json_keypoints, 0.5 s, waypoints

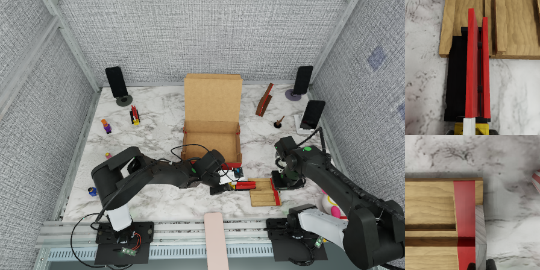R 138 -272 51, -2 0 -100, 0 -100 0, 6. L 160 -85 28, 1 -71 -71, -100 -1 0, 23. Camera -144 30 856, 55 -1 -84, -2 -100 0
{"right": {"points": [139.5, -271.4, 170.6, 137.6, -258.6, 50.6, 137.6, -284.5, 50.7]}, "left": {"points": [158.8, -0.5, 113.3, 138.1, -85.4, 28.4, 180.9, -84.9, 28.3]}}

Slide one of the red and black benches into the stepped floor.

{"right": {"points": [140.9, -271.3, 170.8, 140.7, -261.7, 50.8, 140.6, -281.7, 50.9]}, "left": {"points": [160.9, -15.0, 119.0, 152.0, -99.1, 33.2, 172.0, -98.8, 33.2]}}
